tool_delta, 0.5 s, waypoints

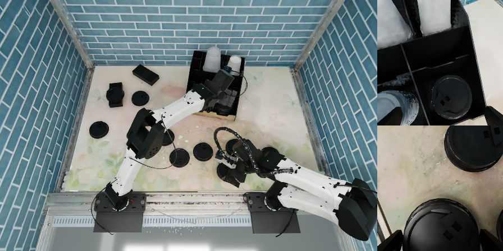R 176 893 265, -43 89 15, 38 3 93, 88. L 155 777 583, 35 69 64, 88 -1 -47, 94. Camera 936, 1 88 47, 100 -1 0

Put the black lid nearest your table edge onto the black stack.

R532533480489505515498 L471454447512503487501
